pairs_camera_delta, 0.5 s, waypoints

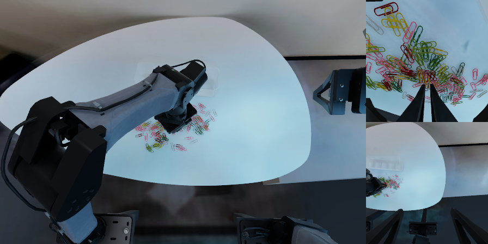R 296 -51 358, -1 -9 100, 100 1 1, 92. L -15 9 629, 3 36 93, 78 -59 20, 12. Camera 612, -1 -35 -94

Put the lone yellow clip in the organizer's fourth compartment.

R: position x=+0 y=+0 z=+0 | L: position x=+1 y=-9 z=-20 rotation rx=+2.6 ry=+2.0 rz=-0.8 grip=-5
